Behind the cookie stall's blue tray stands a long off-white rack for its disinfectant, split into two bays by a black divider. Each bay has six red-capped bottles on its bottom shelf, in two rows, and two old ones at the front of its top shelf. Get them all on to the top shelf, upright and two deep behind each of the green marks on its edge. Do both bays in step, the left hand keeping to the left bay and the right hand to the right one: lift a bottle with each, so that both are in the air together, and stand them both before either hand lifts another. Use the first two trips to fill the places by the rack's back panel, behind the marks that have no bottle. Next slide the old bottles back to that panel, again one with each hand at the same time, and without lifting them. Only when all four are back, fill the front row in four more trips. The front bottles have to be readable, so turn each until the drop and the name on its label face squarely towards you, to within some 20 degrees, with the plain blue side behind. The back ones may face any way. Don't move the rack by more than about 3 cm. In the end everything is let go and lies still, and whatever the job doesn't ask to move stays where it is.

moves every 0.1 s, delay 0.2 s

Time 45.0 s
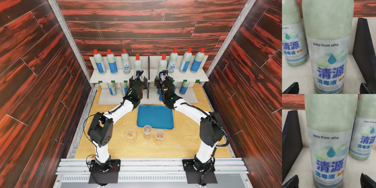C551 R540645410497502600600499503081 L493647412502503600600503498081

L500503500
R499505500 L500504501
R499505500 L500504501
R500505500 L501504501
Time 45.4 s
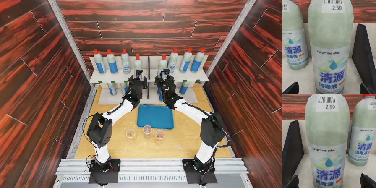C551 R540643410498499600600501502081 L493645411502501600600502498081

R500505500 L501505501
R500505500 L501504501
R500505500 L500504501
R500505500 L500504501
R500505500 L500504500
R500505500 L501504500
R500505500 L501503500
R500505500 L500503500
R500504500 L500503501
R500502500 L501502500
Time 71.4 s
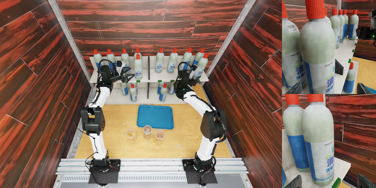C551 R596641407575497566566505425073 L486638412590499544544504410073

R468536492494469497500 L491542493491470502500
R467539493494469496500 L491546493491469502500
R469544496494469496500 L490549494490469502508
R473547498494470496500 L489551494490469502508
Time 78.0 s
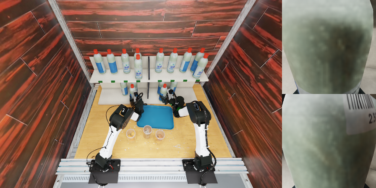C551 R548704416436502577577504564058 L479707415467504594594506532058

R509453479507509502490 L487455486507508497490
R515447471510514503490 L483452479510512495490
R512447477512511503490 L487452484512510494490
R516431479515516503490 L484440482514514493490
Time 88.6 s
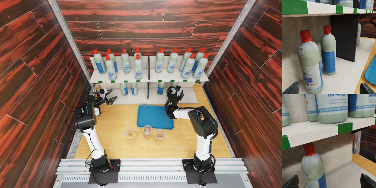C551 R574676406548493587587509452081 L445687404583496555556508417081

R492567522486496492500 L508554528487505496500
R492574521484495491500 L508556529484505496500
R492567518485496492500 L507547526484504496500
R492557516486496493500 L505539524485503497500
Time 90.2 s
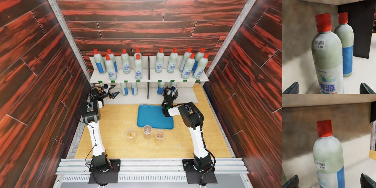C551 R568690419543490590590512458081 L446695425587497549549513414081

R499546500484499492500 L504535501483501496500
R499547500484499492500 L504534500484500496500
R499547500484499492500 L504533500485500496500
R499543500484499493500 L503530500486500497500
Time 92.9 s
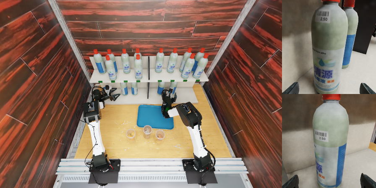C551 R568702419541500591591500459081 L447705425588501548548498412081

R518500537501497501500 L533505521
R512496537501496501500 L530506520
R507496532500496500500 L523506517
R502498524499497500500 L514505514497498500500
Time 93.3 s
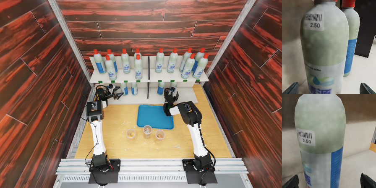C551 R576704428542499591591500458081 L458704430589500546546501411081

R502498519 L509503512498498500500
R501498515 L506503510
R501498513 L506503507
R500497510 L505504505
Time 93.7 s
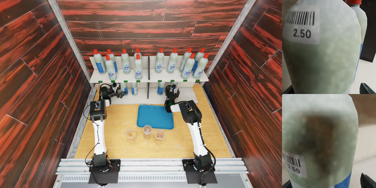C551 R578704434540499592592500460081 L462704433589500546546501411081

R499497509 L504504505
R498497506500499500465 L502504504498499500466
R497497506500499501465 L500504503498499500466
R499497504500500501481 L500504502498499500480
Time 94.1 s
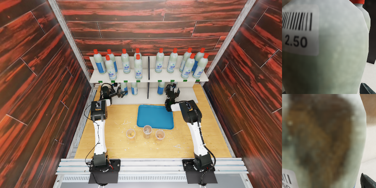C551 R578704436538500593593500462065 L463704434588501547547500412067

R499497504500500500489 L500504501498500500489
R497477501500500500489 L501485501498500500489
R495456499500500500489 L503465501498500500489
R491454493500498501490 L502463497498499499490
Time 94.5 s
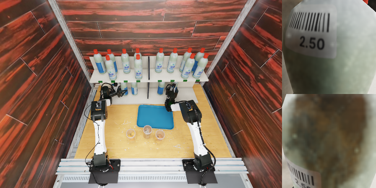C551 R577704436538500593593499462058 L463704435588501548548500412058

R489453488502496501490 L502461492500498499490
R488453476506493502490 L502462479503495500490
R483453467509490503490 L502462469505492500490
R483453473511492504490 L502462475507494500490
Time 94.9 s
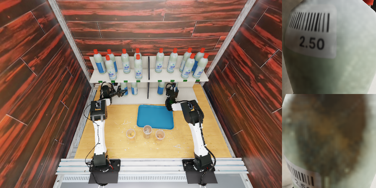C551 R578704432536508593593494464057 L463704433586504550551493414058

R480453472513490504490 L502462474510493500490
R480452469514489505490 L501462472511491500490
R480452460514487505490 L500462462511489500490
R482452473514490505490 L500462474511492500490
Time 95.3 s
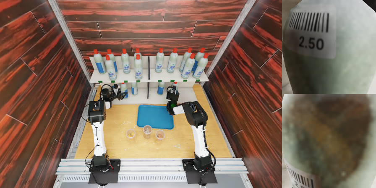C551 R575704421529510595596493472057 L464704423582507557557491419058

R480449474515488505490 L500460476512491500490
R479447472515485505490 L499458473513488500490
R479446467515484505490 L499457468512487500490
R474433470516481506490 L500444470513484500490
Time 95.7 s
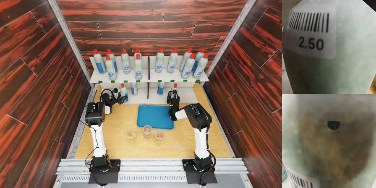C551 R573704410519512598598494482057 L464704413576508565565491425058

R478433484517485507490 L499444484514487500490
R476420484518482508490 L498432485515483500490
R480421492519487508490 L496433494518487500490
R485426495519490508490 L494437497518490500490
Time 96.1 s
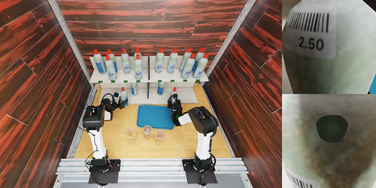C551 R569703402504516599600494497057 L465703403567513573574489434058

R485416498519488508490 L495424499519488500490
R488425498518490507490 L496431499517490500490
R490427498518492507490 L498433498518493499490
R489415497519489508490 L499421497519489499490
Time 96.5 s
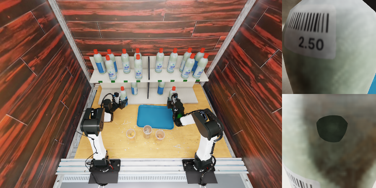C551 R564697399492517598600496509057 L464699401558516580581491443058

R492424497517491507490 L497431497518490499490
R494426498518493507490 L498434496518492499490
R487413498519488508490 L498420498519488499490
R488420499518490507490 L496428499518490499490
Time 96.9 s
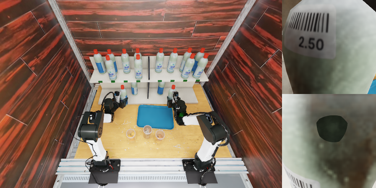C551 R563691399485517597599498516057 L465692400553516584585493448058

R490421500519492507490 L497431498518492498490
R491422503522495507490 L496436499519496498490
R493425505522497507490 L495444500518497498490
R495425505522498508490 L497444500518498497490
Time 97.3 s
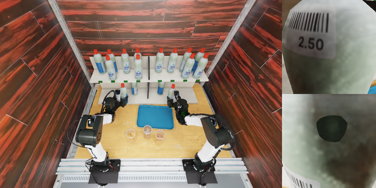C551 R562690397478520595597499523057 L464688400546518587589495454058

R496424506523499508490 L498440500520499497490
R497427505522500507490 L499441500520499497490
R491420501519492507490 L500429499519492498490
R484421498514485506490 L501422499516485499490
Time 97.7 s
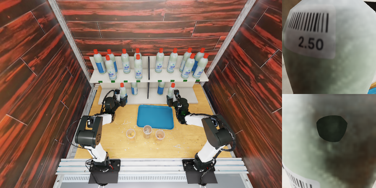C551 R560682398476514596597500524057 L464685400544516588590495456058

R478425495509478504490 L502418499512480500490
R474433494504474502490 L500418502508476500490
R471444494499472500490 L495425505504473500490
R469455497495471499490 L490436509500471500490
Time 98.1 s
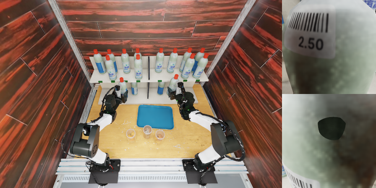C551 R557655399461497592592501539057 L467662398533504594594501467058

R467460498493471498490 L488445511497470500490
R470470504493473498490 L488458515497473500490
R472482512493476498490 L489467519497476500490
R478505517491482498490 L491485521497482501490
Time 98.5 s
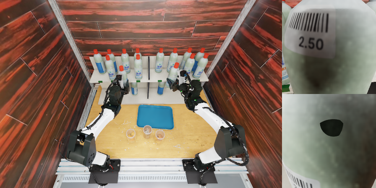C551 R550631399438495579579499562057 L468639400510502599599502490058

R484523519489488497490 L494500522496487501490
R490532515489493498490 L497510515496492501490
R494528512491496498490 L499508511498495501490
R497521509494498499490 L501502508
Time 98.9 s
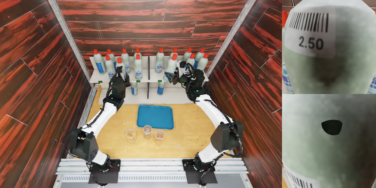C551 R545627402427497568568500573057 L465634404496504600600503504058

R498514508497499499490 L502496507502498499490
R498512508 L503495507503499499490
R498512508 L503495507503499499490
R499512507 L503495506503499499490
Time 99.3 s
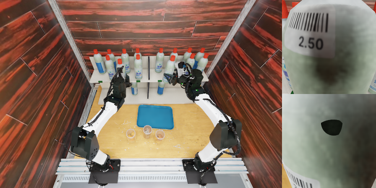C551 R544629402426500568568502574057 L465636404494506600600504506058

R499508505 L502494504503500499490
R500503502 L500492502503500499490
L500492500503500499490
R500497499 L500493500
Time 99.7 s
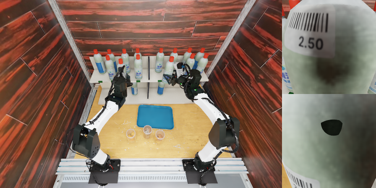C551 R544633404426502567567504574057 L466636405493506600600504507058

R500497499 L499497500
R500498500
R500498500
R500498500 L500502500
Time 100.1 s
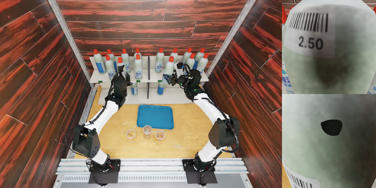C551 R544633404426502567567504574057 L466634406493503600600503507058

hold
L500502500
hold
L500502500
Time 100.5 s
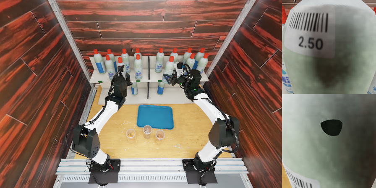C551 R544632404426501567567503574057 L466634406493503600600503507058

hold
R499500504499498501490 L500501504499498500490
R499501509499495501490 L501501509500495500490
R493502520500489501490 L501501521500491500490
R487504529499485500490 L502504530499487500490
R483509532499483500490 L502507534499486500490
R482513528497482500490 L500510532499485501490
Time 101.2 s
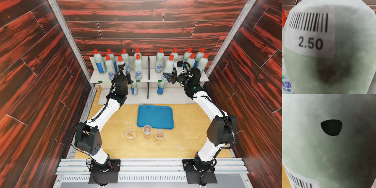C551 R543631411422499562562501578057 L466633411487502599599502513058

R483517522495483500490 L498512526498486501490
R486518520494485500490 L498511523498488501490
R489521515493488499490 L498514516498491501490
R492524512492491499490 L499517511498493501490
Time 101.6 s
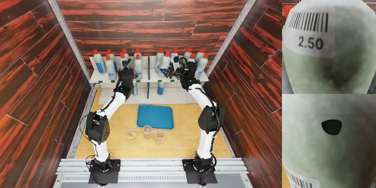C551 R538632421413497549549498587057 L467635422474501597597502526058

R495528506491494499490 L499521505498496501490
R497529503492497500490 L500520503499497501490
R498527501492498500490 L501516501
R498526501493499500490 L500517500
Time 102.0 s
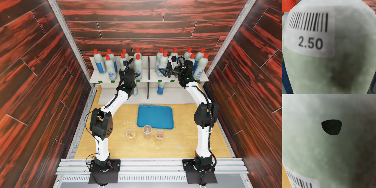C551 R536636424410497543543498590057 L466639425469502595595503531058

R498524501492499500490 L501520500497499501490
R498523502492500500490 L501522501496500502490
R498521502492500500516 L501522501496500502516
R498521502492500500516 L501521501496500502516
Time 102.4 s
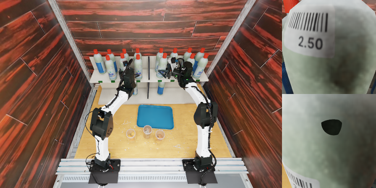C551 R536638424409497541541497591057 L466638425468499595595501532058

R498522502491500499512 L501522501495500502512
R498530502486499499500 L501533502489500505500
R506534500483499498500 L504539497486500506500
R514534497482499498500 L508541492485500507500
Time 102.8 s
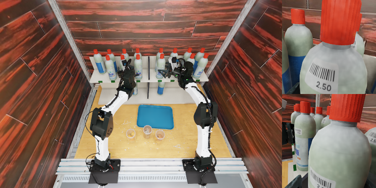C551 R536634424409492541541490590073 L466633425468491594595494531072

R526534490482500498500 L512540481485500507500
R535531484483500498500 L516535472486500506500
R529526484485500499500 L512530474487499506500
R521526476486500499500 L510532475488499506500
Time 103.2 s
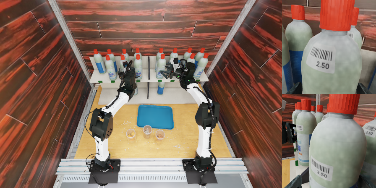C551 R542637421409494541542493591073 L469636420469494595595495531072

R514533468485500499500 L507540477488499506500
R508537470484500499500 L507547481487500507500
R507540470485500499508 L508553482487501507500
R507544470486500500508 L508556482488501507500
